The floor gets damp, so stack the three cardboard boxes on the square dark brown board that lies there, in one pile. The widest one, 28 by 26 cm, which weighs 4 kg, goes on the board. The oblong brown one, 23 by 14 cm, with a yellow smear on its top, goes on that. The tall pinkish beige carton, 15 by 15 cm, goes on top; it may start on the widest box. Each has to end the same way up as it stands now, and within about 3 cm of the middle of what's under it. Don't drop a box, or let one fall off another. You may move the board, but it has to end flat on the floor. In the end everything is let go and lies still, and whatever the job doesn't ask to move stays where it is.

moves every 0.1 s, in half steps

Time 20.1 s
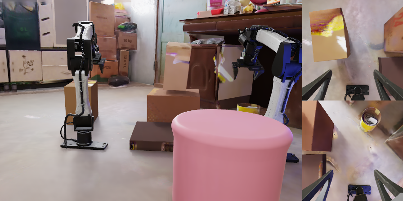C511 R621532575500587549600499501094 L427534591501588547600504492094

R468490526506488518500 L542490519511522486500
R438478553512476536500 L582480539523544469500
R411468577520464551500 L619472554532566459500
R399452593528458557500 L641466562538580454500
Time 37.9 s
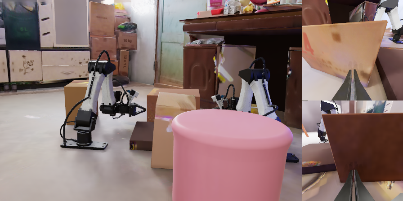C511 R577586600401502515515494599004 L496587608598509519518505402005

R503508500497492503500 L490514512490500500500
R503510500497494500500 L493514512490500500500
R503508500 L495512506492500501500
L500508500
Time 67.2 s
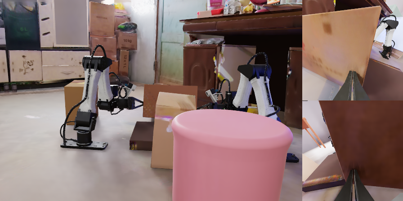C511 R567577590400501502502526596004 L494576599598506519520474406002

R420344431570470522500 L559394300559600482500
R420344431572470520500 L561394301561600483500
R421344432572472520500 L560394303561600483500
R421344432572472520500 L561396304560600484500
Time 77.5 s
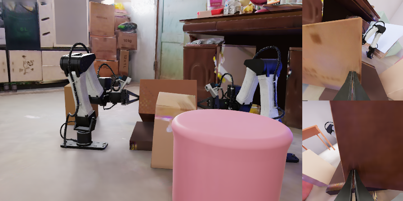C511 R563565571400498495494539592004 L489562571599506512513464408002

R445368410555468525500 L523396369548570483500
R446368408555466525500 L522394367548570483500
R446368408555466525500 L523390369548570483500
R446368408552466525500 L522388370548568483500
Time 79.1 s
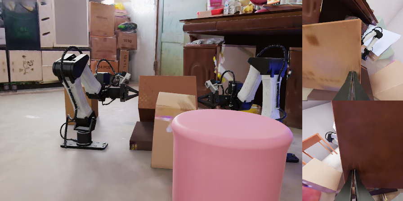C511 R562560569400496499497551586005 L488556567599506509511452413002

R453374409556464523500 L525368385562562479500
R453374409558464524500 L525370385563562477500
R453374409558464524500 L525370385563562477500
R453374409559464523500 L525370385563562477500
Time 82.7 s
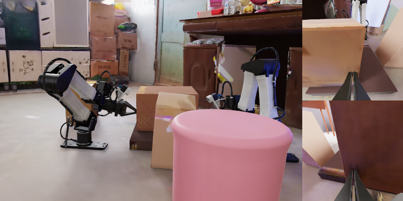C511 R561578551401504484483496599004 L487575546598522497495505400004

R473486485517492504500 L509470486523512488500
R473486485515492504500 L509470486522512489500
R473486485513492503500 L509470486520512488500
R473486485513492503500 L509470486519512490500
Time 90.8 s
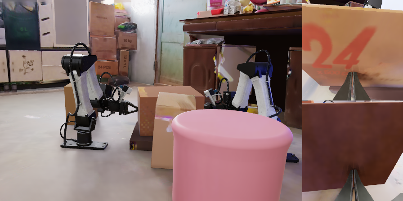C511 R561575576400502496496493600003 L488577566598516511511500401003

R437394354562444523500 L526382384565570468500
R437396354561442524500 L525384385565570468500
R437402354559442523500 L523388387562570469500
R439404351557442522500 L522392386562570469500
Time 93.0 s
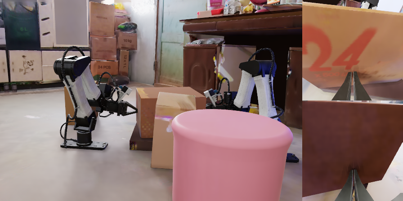C511 R561575572400505502501493600003 L487577558598519505506498400005

R442392332562430525500 L512380419567564462500
R440392331562428528500 L510378422567564462500
R441390329562426528500 L509378427569562461500
R442390325564424530500 L508378431567560462500
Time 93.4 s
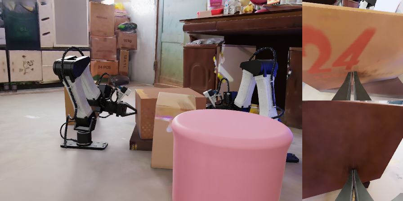C511 R560576570400507505504494600003 L486578556598519501502497400005

R445388322564424530500 L508374437569558461500
R445386319565422531500 L507374441570556459500
R446386318564420532500 L506374445567554460500
R446386315563418531505 L507374451567552460500
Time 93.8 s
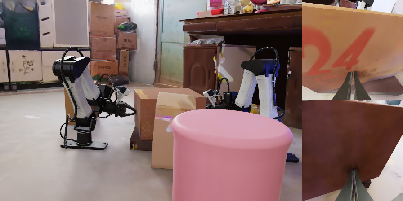C511 R559576569401508508508493599003 L486578554598518497498497400005

R447386313563416531505 L504376454569550461500
R450386310563414531500 L505374453569550461500
R451386309563410534500 L505374453569548461500
R452386310563410534500 L507374454567546462500
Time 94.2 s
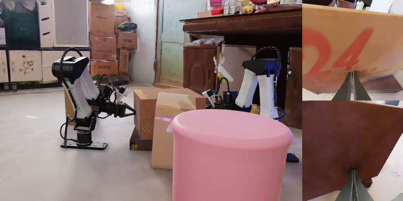C511 R558576567401509510509492599003 L485578552598518495496498400005

R454384311563410534500 L509374455565546463500
R455384310561410533500 L509372455565546463500
R457384311560410534500 L509372458563546461500
R457384314560410534500 L509372461563546461500
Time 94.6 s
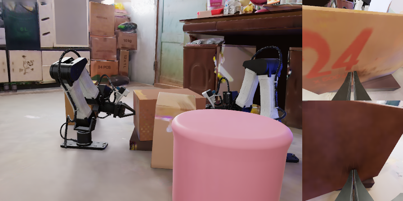C511 R558576565401510510509491599003 L484578550598519494494499400005

R457384319562410535500 L511372462562544460500
R458384322562410535500 L511372465562544460500
R458384322562410535500 L511372465560544459500
R458384322560410534500 L512372466560544459500
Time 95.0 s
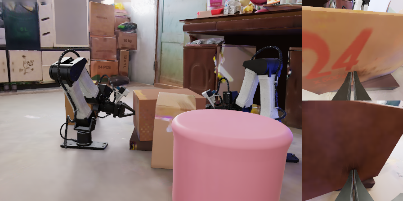C511 R558576565401510510509491599003 L484578550598520494494500400005

R458384322560410534500 L511372468560544459500
R458384322560410534500 L511372468560544459500
R459384323562410535500 L511372468559544458500
R459384323562410535500 L511374468560542456500
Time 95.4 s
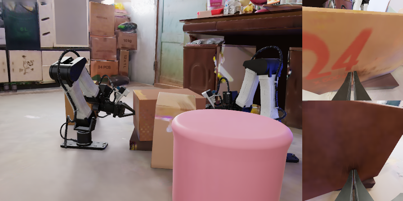C511 R558576565401510510509491599003 L484578550598521493493500400005

R458384325562410535500 L513372469560542456500
R458384325562410535500 L513374469560542456500
R459406352547424528500 L512398482549532466500
R459426380533436522500 L515422494542522475500
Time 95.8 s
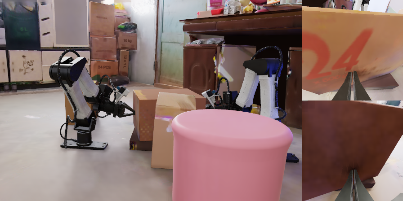C511 R558576565401510510509491599003 L484578550598521493493500400004

R461450403518448515500 L513448506531512484500
R463474428506460508500 L513474516521502494500
R474486453503474505500 L508486512514500496500
R488496477499488502500 L504498508506498499500
R503498490497494500500 L490498502503494497500
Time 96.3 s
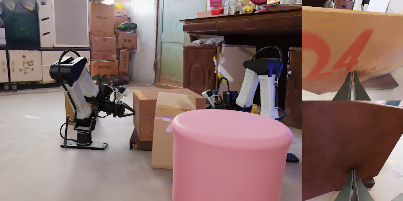C511 R558576565401510510509491599004 L484578550598520493493499400004

R520500501497500500500 L478500498499490494500
R537498502 L461498494499484492500
R550494500499500502500 L446496487497480487500
R537490489 L459502477492490488500
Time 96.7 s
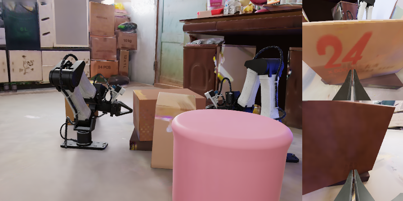C511 R563577569402511514514494599005 L479576553598518506505506400004

R518486476505492504500 L479508469486500491500
R504490467505488504500 L494514466485508493500
R501494467504488501500 L497512469487508494500
R501494470504490501500 L496512471487508494500
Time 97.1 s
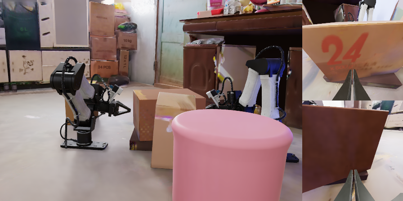C511 R564576568401511513513495599005 L478576552599516506506505400004

R503494471504492501500 L497512472487506494500
R501492477506492502500 L498510477488506495500
R500494484506494502500 L497506487493502496500
R498496493504496501500 L498498496
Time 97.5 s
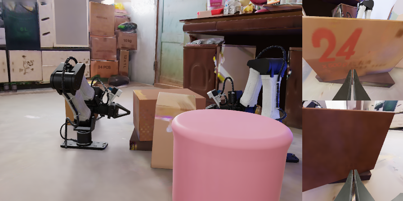C511 R564575565401510510510495599005 L477577549599514503503499400004

R500496497
R500496500
R499496502
R499496502
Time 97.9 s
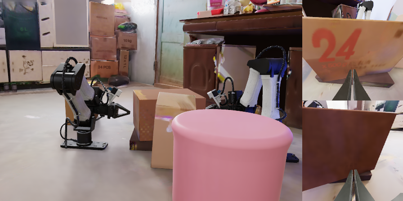C511 R564575565401510509509494599005 L477577549599514503503499400004

hold
hold
hold
hold
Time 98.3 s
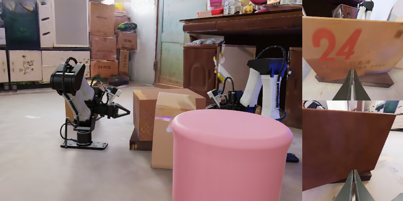C511 R564575565401510509509493599005 L477577548599514503503498400004

hold
L486494520494488501540
L474488538484478500540
L453478560473464498540
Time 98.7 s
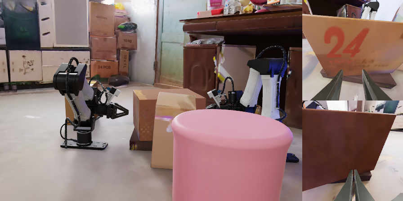C511 R564575565401510509509493599005 L474577552598514511512494401048

L441464568465458495540
L424456572458450491537
L415456568449446486518
L405458559442442483500
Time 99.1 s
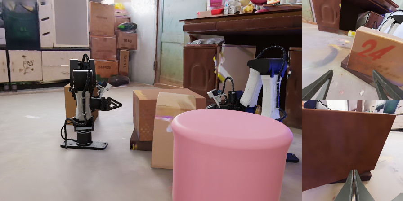C511 R564575565401510509509493599005 L461571566590516540543475413089

L398458554440442479500
L386458546435440475500
L377462541432440472500
L367464532429442470500
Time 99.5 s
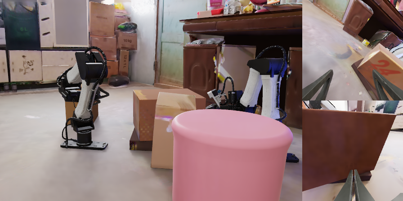C511 R564575565401509509509493599005 L440563577573521565564446446089

L361464527427446466500
L354464519427450460500
L352466515426454452500
L358472512428458446500
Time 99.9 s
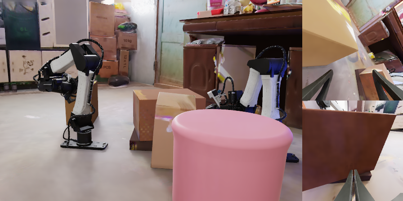C511 R564575565401509509509493599005 L412556584555531578563424486089

L365476510431462443500
L374482515435466441500
L378488519436470439500
L390506536439474436500
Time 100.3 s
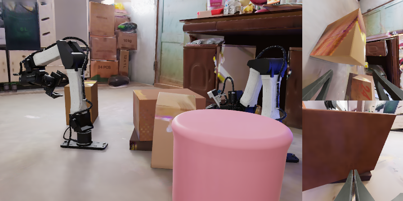C511 R564575565401509509509493599005 L387552589548540578542411519089

L397522549440476432500
L430566572436484434500
L457600592432490438500
L498626600433500449500
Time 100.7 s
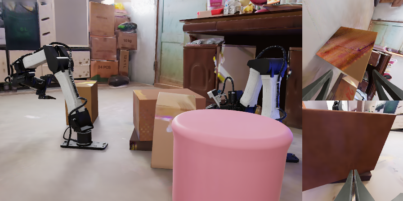C511 R564575565401509509509493599005 L373561602555545571512412546089

L512636601440504463500
L515628585448504478500
L511620577455502486500
L510606566462502492500
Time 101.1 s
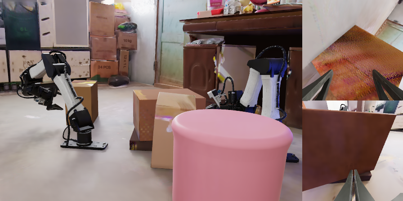C511 R564575565401509509509493599005 L377580616564551557501425566089

L511598561468504494500
L514592556470504496500
L516590552473504495500
L513566534478504498500
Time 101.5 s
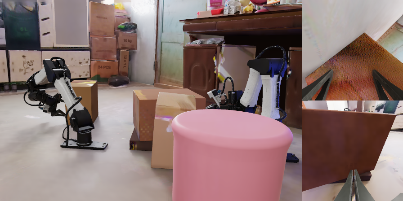C511 R564575565401509509509493599005 L379592624567555550499434575089

L509544520484502500500
L504526508490502502500
L501520506495502503500
L502518504495504503500
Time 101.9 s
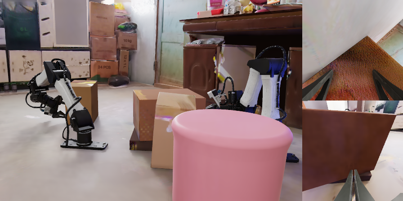C511 R564575565401509509509493599005 L379595625567556549498436577089

L503518503495504503500
L505516504495504503500
L506514502494504501500
L507512501
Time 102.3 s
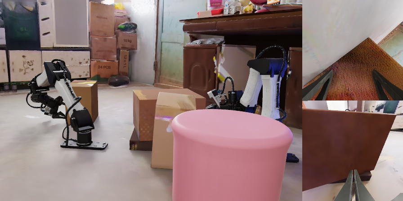C511 R564575565401509509509493599005 L379596626567558547500437577089

L504506498
L504500495
L504498495
L503498497
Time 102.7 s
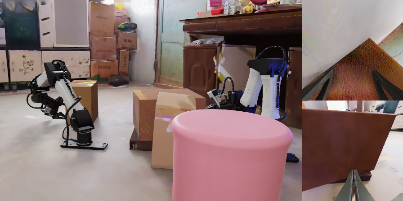C511 R564575565401509509509493599005 L379597626567558546501437578089

L503498497
L503498497
hold
hold
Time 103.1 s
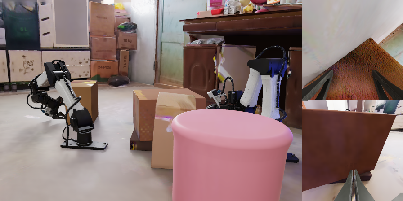C511 R564575565401509509509493599005 L380597626567558546500438578089

hold
L530494499498502493500
L562490497494504485500
L573490496494504482500
L593480497494504482500
L622478494492506478500
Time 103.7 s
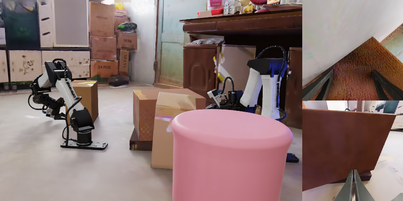C511 R564575565401509509509493599005 L382598625567558547498438579089

L633476493490510474500
L650476494490512474500
L657478498494512476500
L653476497498510480500
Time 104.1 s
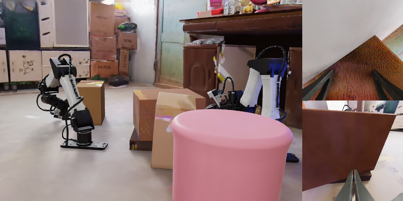C511 R564575565401509509509493599005 L396598624570556544496441581089

L656476500498512483500
L649476502501510486500
L642476501505510488500
L614474501505510491500
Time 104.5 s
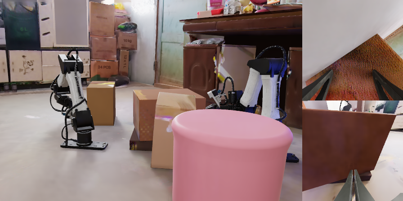C511 R564575565401509509509493599005 L412598624572555542497443582089

L615476502506510489500
L622476500508512491500
L635476497508512491500
L622476497506514489500
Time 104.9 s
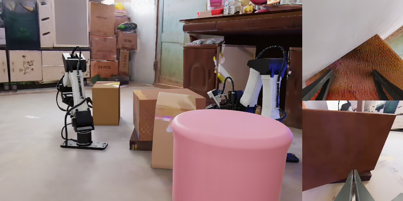C511 R564575565401509509509493599005 L419597625571556543496443582089

L649474496509516489500
L654476495509520486500
L645476491509518486500
L614476491509514489500
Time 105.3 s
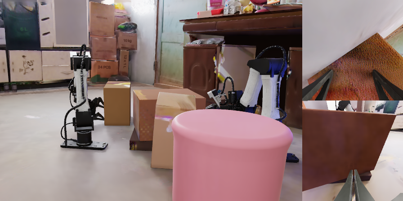C511 R564575565401509509509493599005 L436597625573556541499442581089

L616474492509514492500
L623474493509514492500
L634472492511514493500
L623474490512516492500
